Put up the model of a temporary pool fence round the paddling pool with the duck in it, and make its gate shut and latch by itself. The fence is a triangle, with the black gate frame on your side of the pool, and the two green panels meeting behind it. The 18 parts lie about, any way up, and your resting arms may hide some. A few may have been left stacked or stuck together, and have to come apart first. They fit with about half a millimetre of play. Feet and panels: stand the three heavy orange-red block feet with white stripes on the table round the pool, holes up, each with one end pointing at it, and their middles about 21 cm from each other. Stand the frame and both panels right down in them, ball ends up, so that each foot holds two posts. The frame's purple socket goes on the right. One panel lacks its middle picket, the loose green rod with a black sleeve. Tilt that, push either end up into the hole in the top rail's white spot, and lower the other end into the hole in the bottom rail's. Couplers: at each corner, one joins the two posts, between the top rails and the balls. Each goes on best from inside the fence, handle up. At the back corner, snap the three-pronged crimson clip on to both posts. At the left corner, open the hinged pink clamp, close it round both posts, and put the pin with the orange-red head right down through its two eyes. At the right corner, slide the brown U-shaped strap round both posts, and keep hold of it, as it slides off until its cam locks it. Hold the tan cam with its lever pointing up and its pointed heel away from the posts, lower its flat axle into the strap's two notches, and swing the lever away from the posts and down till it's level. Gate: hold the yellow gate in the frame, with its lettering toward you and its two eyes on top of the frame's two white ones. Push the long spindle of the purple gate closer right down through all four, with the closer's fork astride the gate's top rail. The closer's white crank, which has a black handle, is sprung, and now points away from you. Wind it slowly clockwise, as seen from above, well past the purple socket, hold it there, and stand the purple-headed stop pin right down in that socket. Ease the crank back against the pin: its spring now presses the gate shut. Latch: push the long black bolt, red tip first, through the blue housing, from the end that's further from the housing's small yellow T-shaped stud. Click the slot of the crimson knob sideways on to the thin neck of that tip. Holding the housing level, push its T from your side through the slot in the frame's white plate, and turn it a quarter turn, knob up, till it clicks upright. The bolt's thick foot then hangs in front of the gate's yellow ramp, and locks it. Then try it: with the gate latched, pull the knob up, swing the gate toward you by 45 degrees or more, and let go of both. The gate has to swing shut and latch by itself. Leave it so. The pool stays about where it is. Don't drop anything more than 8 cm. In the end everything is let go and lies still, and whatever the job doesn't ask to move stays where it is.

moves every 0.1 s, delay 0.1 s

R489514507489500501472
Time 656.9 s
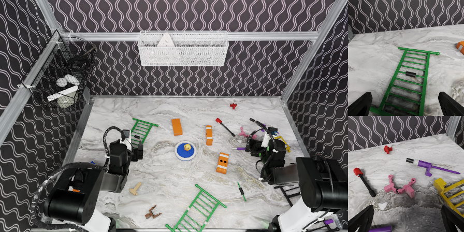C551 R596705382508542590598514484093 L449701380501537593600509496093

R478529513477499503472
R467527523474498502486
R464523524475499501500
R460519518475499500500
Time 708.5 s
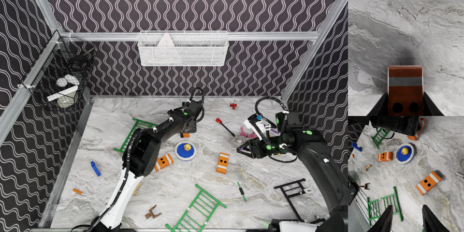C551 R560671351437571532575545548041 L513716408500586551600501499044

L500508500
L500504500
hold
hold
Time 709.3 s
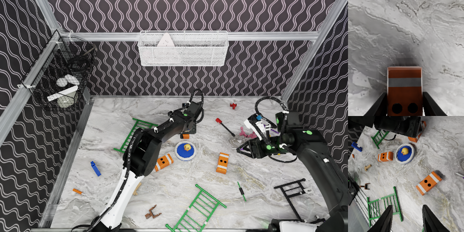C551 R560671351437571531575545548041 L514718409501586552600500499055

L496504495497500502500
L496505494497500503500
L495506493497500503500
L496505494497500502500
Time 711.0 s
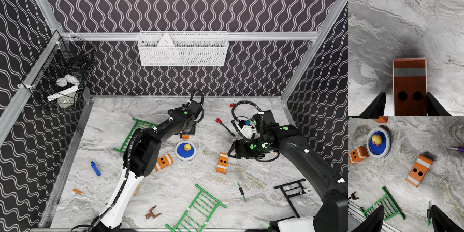C551 R559690353472594521596528503065 L511716404497589545599509490055

R491533531506543472500 L460466495492542527500
R469531526510528481500 L447474497490546530500
R483533516507519486500 L440482496487549531500
R504534510503515489500 L442486491484552530500
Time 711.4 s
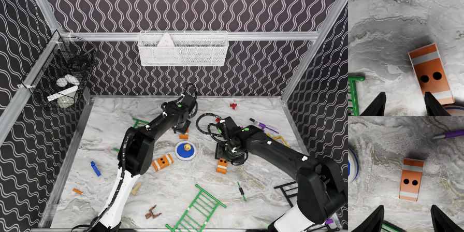C551 R548703355500597522598505479065 L497711404490591539582530451055

R519521510503513491500 L447486486482555528500
R520512508503509492500 L449486483480557526500
R515504507503506494500 L450485481478558523500
R513503507503504494500 L450486479476558521500
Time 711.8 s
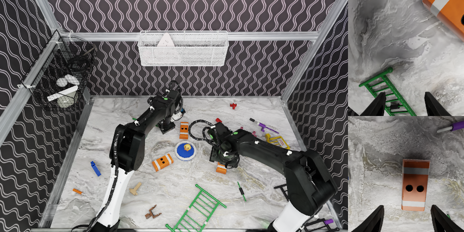C551 R550708356504597522596502472065 L482709403483594530545535418055

R513503505502504494500 L451487476475558518500
R513503505502504494500 L454486475474558515500
R511503504502503495500 L459484487482549511500
R508502502501502496500 L464484499490540506500
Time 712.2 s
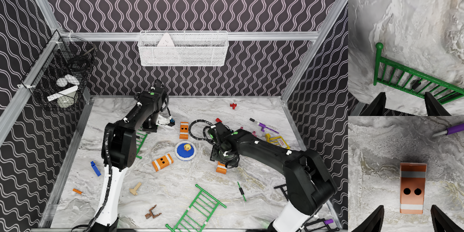C551 R551708358508597524595500469065 L463707399477596518487515402055

R505502501 L471501492491528503500
R502501500 L476517482488518502500
L489517482490511501500
L499508490495507499500
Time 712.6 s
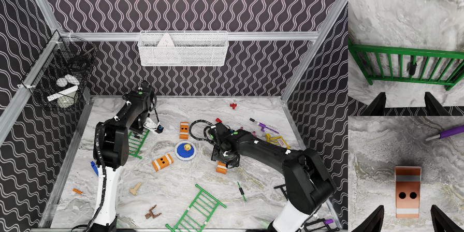C551 R553709358510596525595498468065 L452710396475596512468503405055

L504500496498505498500
L504500495498503498500
L504499494498502498500
L504499494498502498500
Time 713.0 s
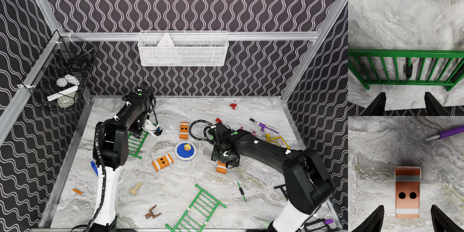C551 R553709358510596525595498468065 L452710397476596512465503406055

L503499494498502498500
L503498495
L503497497
L503495498
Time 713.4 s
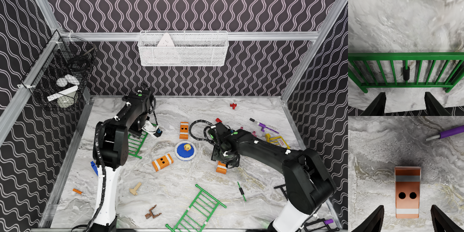C551 R553709358510596525595498468065 L452711395476597511464502407055

L502496499
L501498499
hold
hold
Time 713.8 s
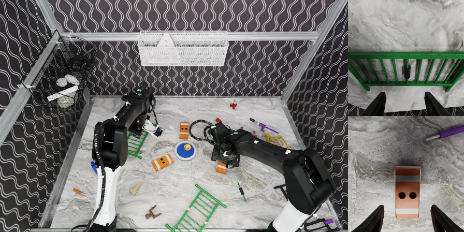C551 R553709358510596525595498468065 L453710395478597512464503407055

hold
R499510504500499502500 L499510500
R499518509501499502500 L499518502
R499519509 L499517503
R498518509 L499517506
R497515509502498502500 L498517507
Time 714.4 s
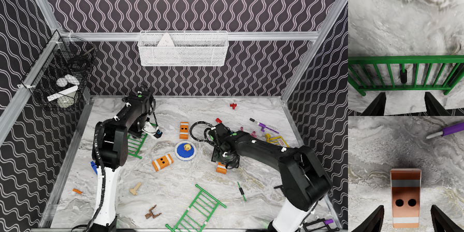C551 R554713359511597523595497468065 L452712394477597510464501407055

R497511508503498502500 L498517506
R499512506501499501500 L497517507
R500511504 L497518507
R500512504 L496520506500499500500
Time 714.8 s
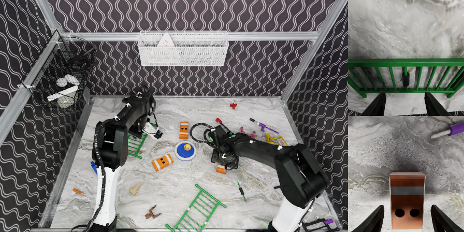C551 R554717360510597523595498468065 L453714395478597512463503407055

R500509503500499501500 L496519504
R499505503 L495521503
R498502504 L494522502
R498501504 L493524501498499500500
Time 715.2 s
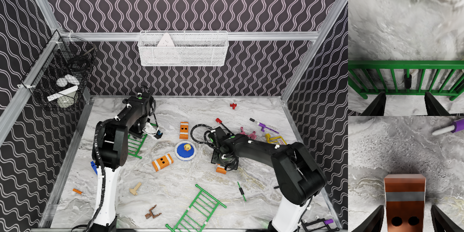C551 R554719360511597522594497467065 L453715396478597513463504407055

R498501504 L492524501497499500500
R498501504 L494521502
R498501503 L495519502
R499500502 L496519502
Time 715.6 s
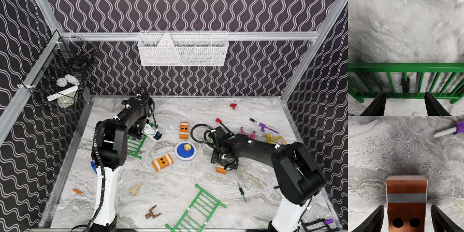C551 R554720360510597523595498468065 L452717395478597512463504407055

L496519501
L496519501
L496519502
L496516501
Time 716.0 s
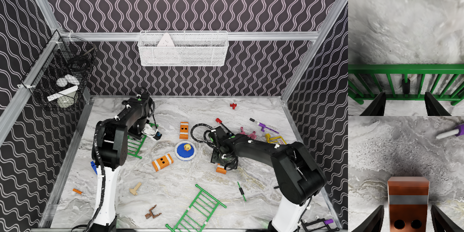C551 R554720361509597523595499469065 L451719395478597511463502407055

L497509501
L499501502
L500499502
L500498501
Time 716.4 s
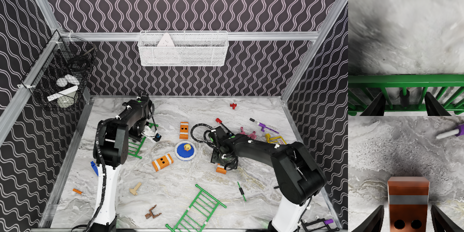C551 R554720361509597523595499469065 L451722395478597510464501407055

hold
R500500499500500500468 L500499500500500500482
R500500500500500500468 L500499500501499500482
R500500499500500500484 L500499500500500500490
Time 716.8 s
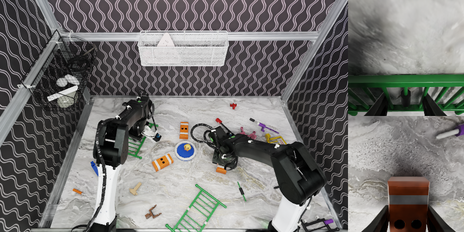C551 R554720361509597523595499469044 L451722396478597510464501407048

R500500500500500500490 L500499500500500500491
R500500500500500500490 L500499500500499500491
R500500500500500500490
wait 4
R504493491496499498490
R508487483492498496490
R498474489494488498490
R489462495497478501490
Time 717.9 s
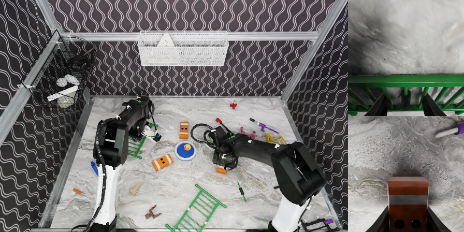C551 R554719359510597521595497470044 L451722395478597510464501407048

R479462503500465503490
R472463512503455506490
R468469514504448506490
R467475511504444506490
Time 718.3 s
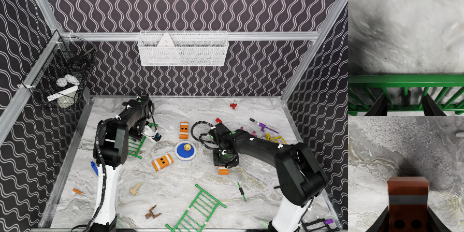C551 R551715357504599515600496500044 L451721396478597510464501407048

R468480508505442506490
R467483507506441507490
R465483511509442507490
R461483517512444509490
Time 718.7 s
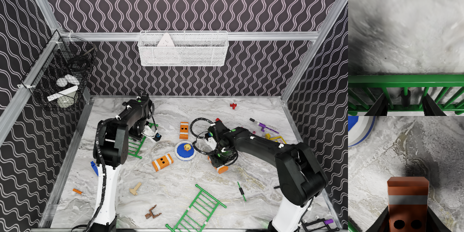C551 R545713358492599512586500551044 L451721396478597510464501407048

R464487520513455509490
R468492521513465509490
R477500513509477506490
R484505506505486505490
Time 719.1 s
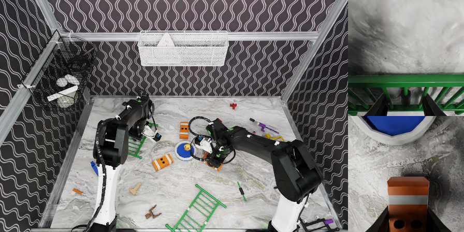C551 R539716360483598512557500582044 L451721396478597510464501407048

R487501504503492505490
R488497502502495505490
R488492504503496505490
R487490505504497505490
